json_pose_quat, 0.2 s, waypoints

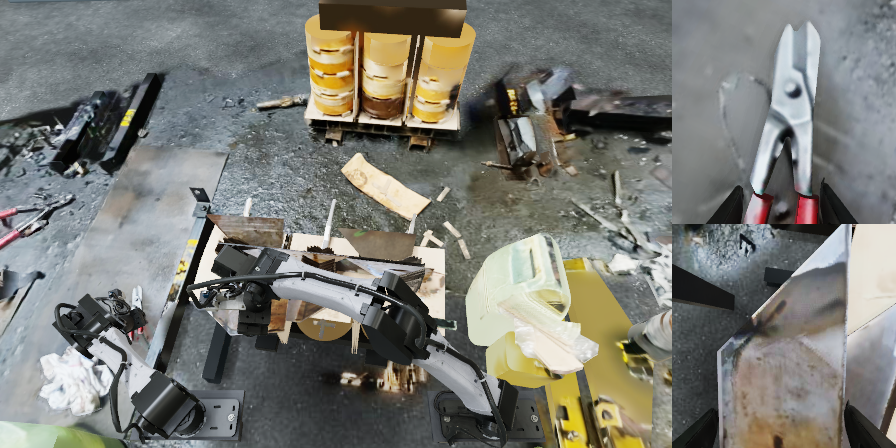R 207 201 54, -1 35 -94, 100 6 1, 83. L 348 706 -354, 51 16 -84, 40 -92 7, 49. Camera -100 -19 889, 56 3 -83, 1 -100 -3
{"right": {"position": [0.207, 0.201, 0.054], "rotation": [0.126, -0.673, -0.718, -0.124], "gripper": 0.083}, "left": {"position": [0.348, 0.706, -0.354], "rotation": [0.024, -0.938, -0.204, -0.280], "gripper": 0.049}}

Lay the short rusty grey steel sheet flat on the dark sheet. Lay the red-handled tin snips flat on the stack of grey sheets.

{"right": {"position": [0.219, 0.207, 0.089], "rotation": [0.133, -0.670, -0.711, -0.167], "gripper": 0.072}, "left": {"position": [0.359, 0.723, -0.331], "rotation": [0.041, -0.932, -0.197, -0.300], "gripper": 0.025}}
